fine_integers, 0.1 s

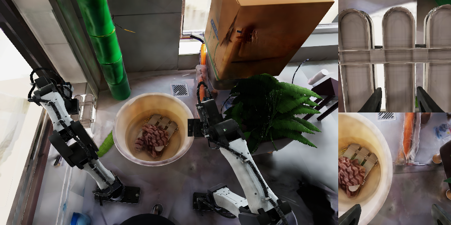R 248 -128 263, 55 6 -83, 11 -99 0, 94. L 318 470 185, 36 6 -93, 20 -98 1, 46. Camera -149 -14 961, 54 4 -84, 9 -100 1
24754,-12790,26312,-29666,-1633,-9041,9363,31846,46959,18488,-30471,-3044,-5745,4626

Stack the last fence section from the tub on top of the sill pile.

24777,-12774,26283,-29652,-1619,-9049,9376,31266,45199,21404,-30525,-2891,-5628,4558
